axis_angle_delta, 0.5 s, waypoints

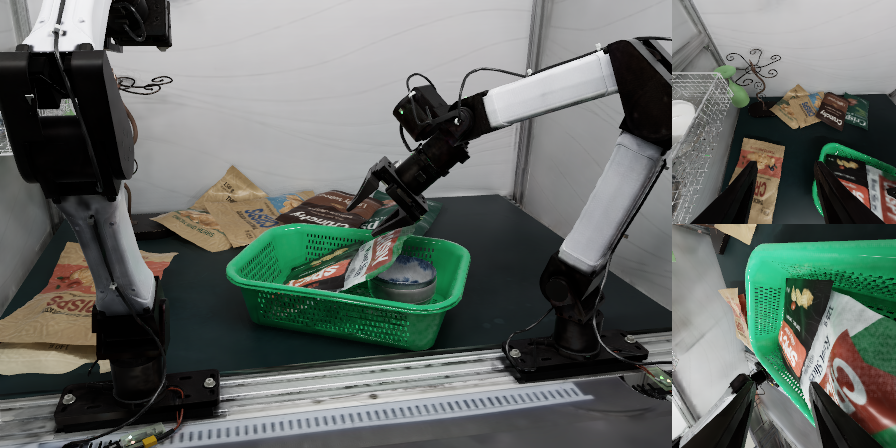R 216 -39 169, 18 69 -70, -17 -68 -72, 53. L 277 293 440, 85 -4 -52, -5 -100 0, 56. Camera -674 168 507, 92 -16 -36, -17 -98 0

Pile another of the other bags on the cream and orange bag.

right position: 5.3 -2.5 1.3; rotation: 0.94 0.24 0.26 1.1; gripper: 5.9
left position: 0.0 0.0 0.0; rotation: -0.58 -0.22 -0.79 0.1; gripper: 5.6
